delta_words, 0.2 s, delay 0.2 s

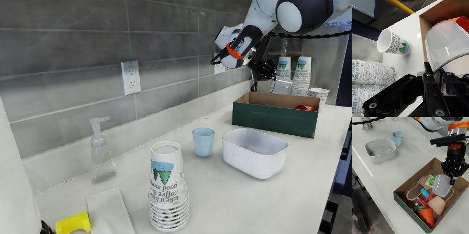R 462 169 1011, 81 59 7, -46 69 -56, 6. Camera 373, -1 32 95, 100 4 0

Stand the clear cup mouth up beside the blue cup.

R left 128 up 6 near 87 tipaway 9 cw 2 tipleft 29 close 5
